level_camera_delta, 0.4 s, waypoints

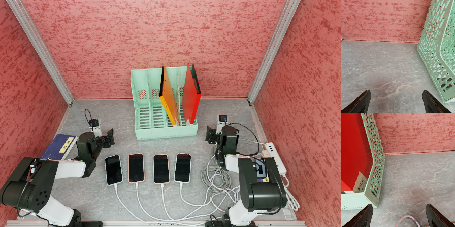R 212 782 573, -8 36 93, 100 7 6, 71. L -329 784 558, 4 32 95, 100 -6 -2, 74. Camera 908, -1 76 65, 100 1 0

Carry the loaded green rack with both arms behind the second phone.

R471494547472477516471 L562476536498491503479
